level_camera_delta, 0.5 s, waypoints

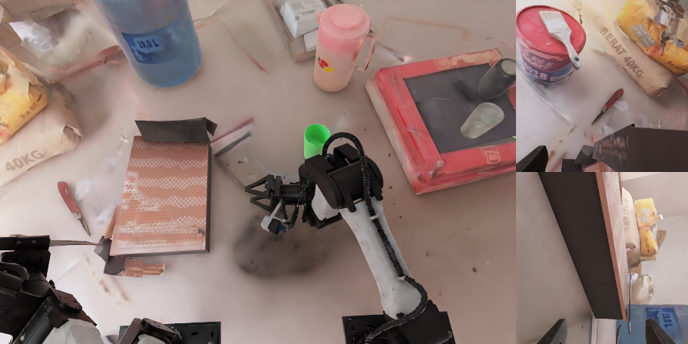R -56 826 296, -98 17 7, -16 -97 19, 61. L -471 555 74, -75 50 42, 22 -42 88, 93. Camera 911, -4 91 41, 100 5 0

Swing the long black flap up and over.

R499498496499499500499 L507495488514501494501
